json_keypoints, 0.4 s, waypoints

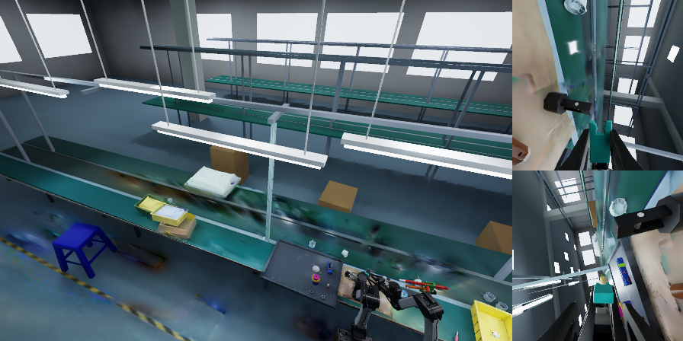R 405 109 137, 69 72 -13, -22 4 -97, 49. L 421 156 130, 94 -26 -22, 23 -2 97, 21. Camera -861 589 1754, 80 25 -54, 30 -95 0
{"right": {"points": [322.6, 22.7, 152.0, 412.6, 107.3, 170.2, 397.5, 109.9, 103.2]}, "left": {"points": [308.9, 187.4, 156.8, 426.1, 155.4, 149.8, 416.8, 156.2, 109.8]}}

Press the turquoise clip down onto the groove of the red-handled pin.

{"right": {"points": [333.6, 39.4, 146.5, 426.2, 121.5, 164.2, 410.4, 124.1, 96.0]}, "left": {"points": [308.9, 187.4, 156.8, 423.7, 155.6, 139.6, 419.2, 156.0, 120.1]}}
